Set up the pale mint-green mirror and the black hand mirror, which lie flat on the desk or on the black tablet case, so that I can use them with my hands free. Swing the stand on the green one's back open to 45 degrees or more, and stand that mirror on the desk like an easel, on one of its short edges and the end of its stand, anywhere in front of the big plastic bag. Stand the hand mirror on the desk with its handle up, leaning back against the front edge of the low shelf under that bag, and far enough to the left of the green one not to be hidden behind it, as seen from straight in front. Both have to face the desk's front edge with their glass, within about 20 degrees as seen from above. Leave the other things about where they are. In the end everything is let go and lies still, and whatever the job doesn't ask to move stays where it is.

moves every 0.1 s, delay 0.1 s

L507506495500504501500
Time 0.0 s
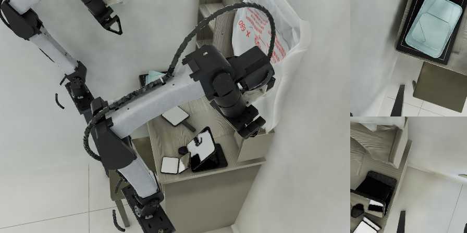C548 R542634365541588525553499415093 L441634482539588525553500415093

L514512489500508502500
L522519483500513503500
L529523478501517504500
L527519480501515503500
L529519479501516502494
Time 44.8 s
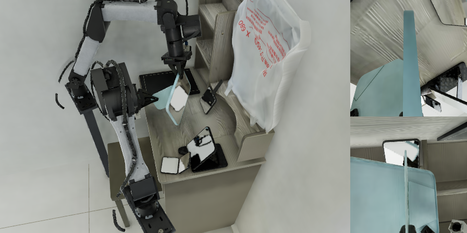C548 R481684438591532528472493596002 L502668449516594471590475466009

R501500500501507498499 L501499497
R500501502501506498499
R500501501501504498499
R501501498
R501501498
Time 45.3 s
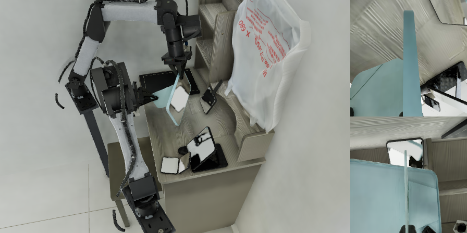C548 R481683438592532523478493597002 L503668448516594470590474466009

R500502500
R500502500
R500502500
hold
L499500502
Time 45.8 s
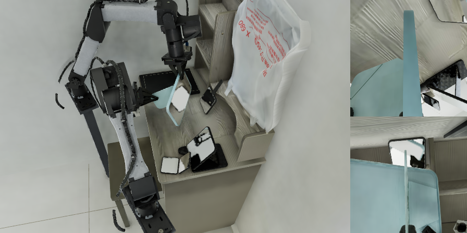C548 R481683437592531522479493597002 L503668448516594469590473465009

L499500502
L498499501
L498499501
hold
hold
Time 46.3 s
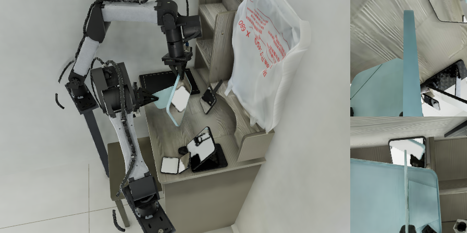C548 R481683437593530522479492597002 L503668448516594469590473465009

R499500501500499500531
R499500501499499500531
R499502499499500501521
R499506497498501503500
R499507497499502504500
R499507497499502504500
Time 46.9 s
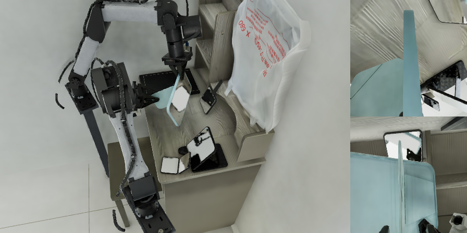C548 R481682438593526525476492597031 L503668448516594470590473466009

R491507495498501508500
R483507494497501511500
R471504491497500517500
R463498489498500522500
R470481485505502522500 L500497498500503497492
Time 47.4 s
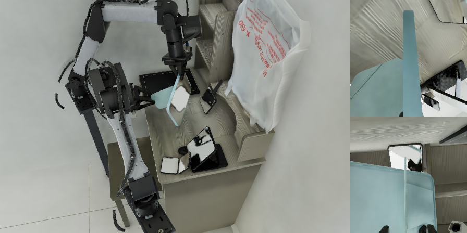C548 R474686436589538524476494597031 L503668448516594470590474466009

R479463481512504522500 L500496497499505495492
R490460483513505518500 L500496497499506495492
R500458481516507515500 L500492496498509491492
R506462478516508512500 L501486493497512487492
R507469479514507510500 L501483492496512486492
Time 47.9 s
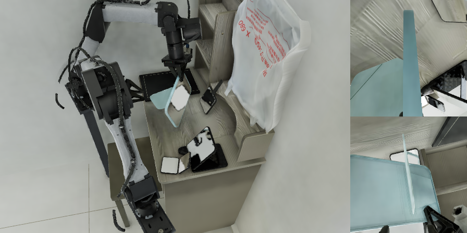C548 R469673431582551528482477596031 L502671448516594469587472460009

R509465477517507510500 L502478490495514483492
R510461475520508511500 L504476489494516480492
R509466477518507510500 L504478490494515482492
R511465476520508511500 L505477489494516481492
R512467474520508511500 L506477490493517479492
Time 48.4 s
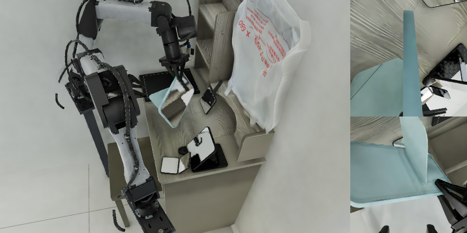C548 R472661424579552532491457590031 L502668445523590463575460448009

R511473477518508510500 L505479491494515481492
R512471475519508511505 L505477490494516480492
R514470473521508511505 L507474489493517478492
R512476475518507510500 L505476489493515480492
R514474473520508511500 L505476489493516480492
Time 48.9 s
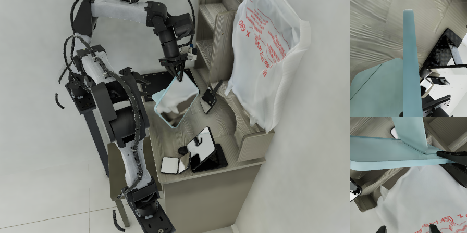C548 R477650414576553537503440580036 L502666443529584455559447439009

R516474472521509512500 L505475488493517478492
R514480476518508510500 L505476489493515480492
R517479473519510511505 L504475489493517479492
R521481471519512512505 L505474488493518477492
R519485475516511511500 L504475489493516479492
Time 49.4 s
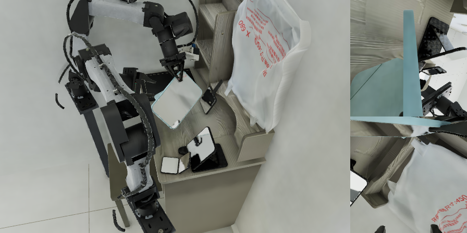C548 R482642405574553541516427566040 L502664441532578446540437433009

R523486473516513512500 L503476487493517479492
R528490471516515514500 L503475486492519477492
R524494475513514513500 L503476487493517479492
R527497475511516514500 L502477486493518478492
R529500477509518516500 L502477485492519476492
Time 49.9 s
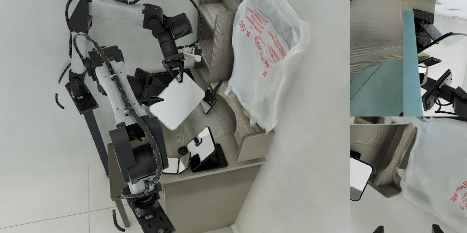C548 R492637395574556537533421552040 L503663438533571437519430431009

R524502482508515514500 L501479487493517479492
R525503483507515515507 L500480486492518478492
R528505484505515516507 L501479485492520477492
R522504489504512513500 L501481487492517480492
R522504492505512514500 L500484485492519479492
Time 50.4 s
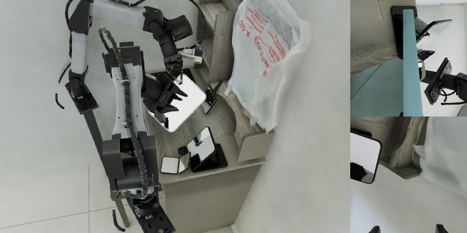C548 R506640385573566516556428541046 L502662434531563429494427432009

R523504494505512515500 L500489484492521479492
R521501496507511513500 L500492486493518482492
R523502497507511513500 L500496485493519483492
R525505498506510514500 L500498484492520482492
R523503499507510512500 L500496485492518484492
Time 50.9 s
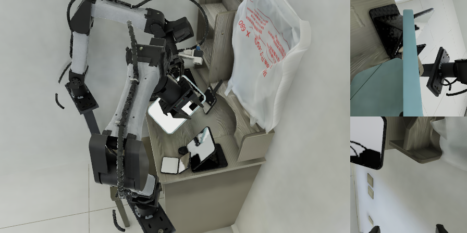C548 R516643379564577501573439531046 L502663431527557422471428437009

R525502498508509512500 L499495484492519483492
R526502497510509512500 L499492483491520481492
R527500497510510510500 L499490484491518482492
R528500496511509509500 L499490484491519482492
R527499496512508508500 L498489483491519483492
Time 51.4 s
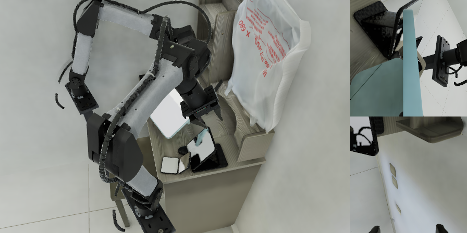C548 R527646373550586491586452516046 L502667429520552417451432445009

R528497494513508507500 L498489482491519483492
R520495501511504504500 L496489484491515488492
R516494504511502502500 L494489484491515489492
R515494503511502501500 L495488484491514489492
R516494500511503500500 L496489484490514489492
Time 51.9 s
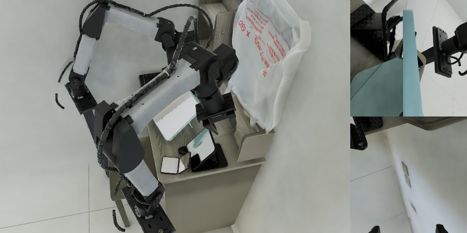C548 R534648368540591490592460505046 L502668427514550414435439454009

R516493500511504499500 L495490484490513490492
R513492504510502498500 L495489486490511492492
R511492507509501497500 L495490487491510493492
R509491509508500496500 L496491488491509494492
R508491509508500496500 L497493488491508495492
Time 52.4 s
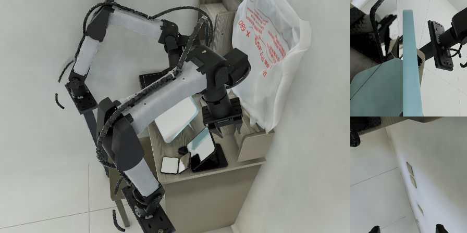C548 R537648365538592491593462501046 L502669425509548413427444461009

R508491508508500496500 L496496488490507496492
R508491508508501496500 L496495488490507496492
R508491508507501496500 L497492488490506496492
R507492507506501496500 L496491489491505498492
R504495505504500497500 L496489489491504498492
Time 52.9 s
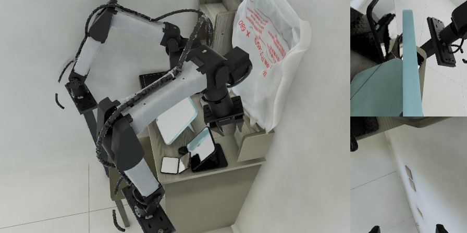C548 R538646367540592495592460499046 L502671424507548412424446464009

R502498502 L496488489491504498492
L497489490491504499492
L496489491491503499492
L498491493493502500492
R498500499 L499493496495501500492
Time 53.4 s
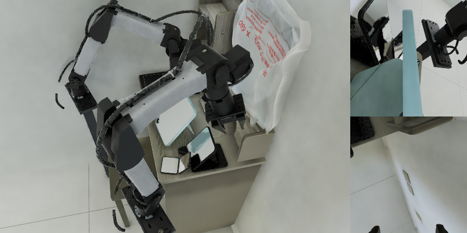C548 R539646368541591497591459498046 L501670422505543410423445469009

R498500499 L499496498497501500492
R498500498 L500498499
R499500499
hold
R499502499
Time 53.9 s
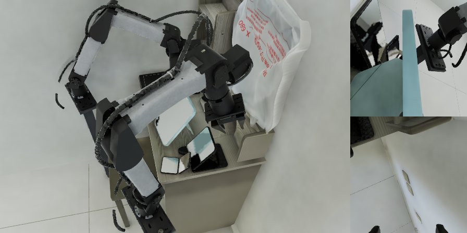C548 R539646368541591497591459498046 L501668422505540409423444471009

hold
R499502499
hold
hold
hold
hold
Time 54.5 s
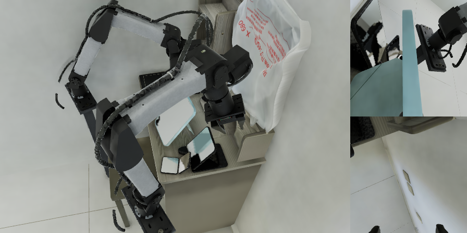C548 R539646367541591497591459498046 L501668422505540409422444471009

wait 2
L501507499
L501513498
L500515497
L499518498
L498519498
L498519499
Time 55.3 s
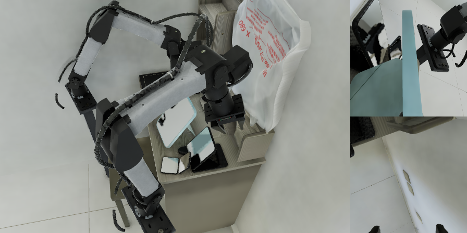C548 R538646367541591497591459498046 L502671421505540409421446472009

L498517499
L498517499
L497517500500499503492
L497516500500499503492
L497513500500499503492
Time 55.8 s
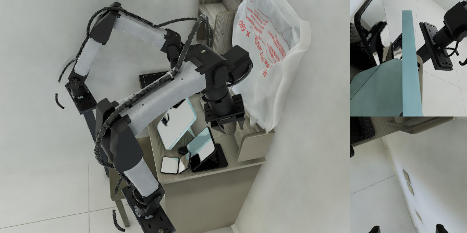C548 R538646367541591497591459498046 L502674421505540408420446472009

L497510500500499503492
L497508500500499503492
L496508500500499504492
L496508500500499504492
L496506500500499503492
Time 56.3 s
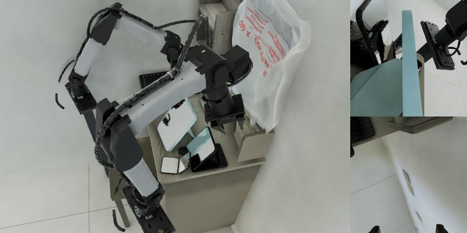C548 R538646367541591497591459498046 L502676421505540408421445472009

L498504500
L499503500
L499502501
L499502501
L499502501
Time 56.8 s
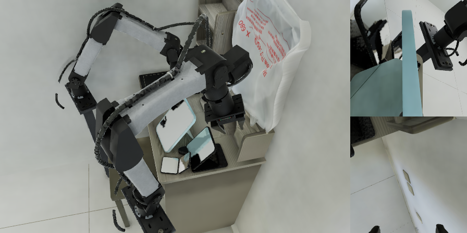C548 R538646367541591497591459498046 L501676420505538408422444473009

L499502501
L499502501
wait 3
L500501501502500500530
L500501501502500500530
L501500501502500500522
L501499501
L502497501
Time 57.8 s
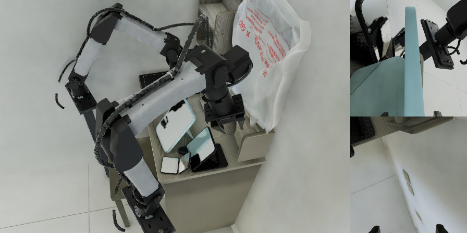C548 R538646367541591497591459498046 L501677420505540409423443471037

L502497500
L502492510500500498506
L502487520500500498506
L500478535501500498508
L496473547503499500506
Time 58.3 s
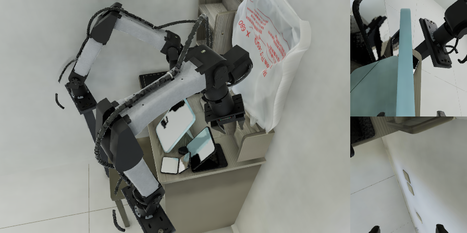C548 R538646367541591497591459498046 L501673423505541409422445471045

L489469552507497503505
L481469548510496507500
L476473536512497509500
L476471527512497509500
L481478516508498506500
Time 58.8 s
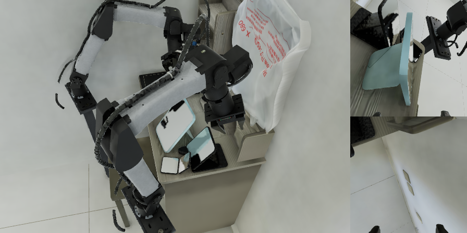C548 R538646367541591497591459498046 L499660440509551415425447460049

L486487510505499504500
L491497507502499503500
L496501506
L498500505
L498499505
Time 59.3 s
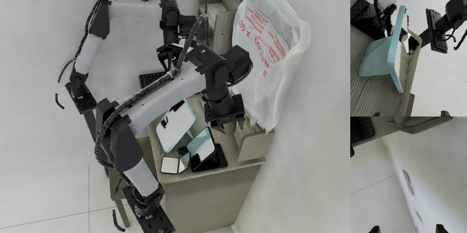C548 R538646367541591497591459498046 L496657442508555417427446458049

L498499504
L498499502
L498499500
hold
hold
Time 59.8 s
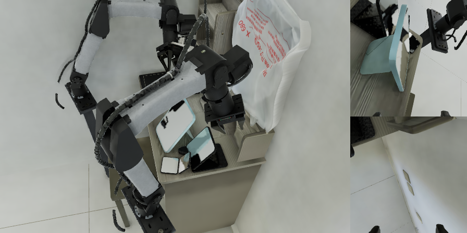C548 R538646367541591497591459498046 L496657443508555417427446457049

hold
hold
hold
hold
hold
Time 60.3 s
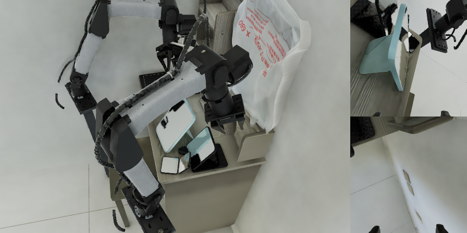C548 R538646367541591497591459498046 L496657443508555417427446457049

hold
hold
hold
hold
hold
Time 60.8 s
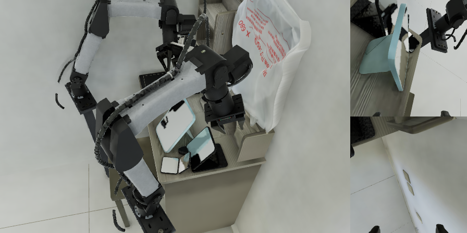C548 R538646367541591497591459498046 L496657443508555417427446457049

hold
hold
hold
hold
hold
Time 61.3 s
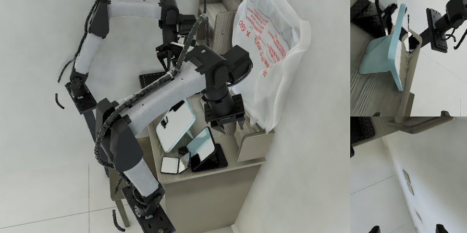C548 R538646367541591497591459498046 L496657443508555417427446457049

done
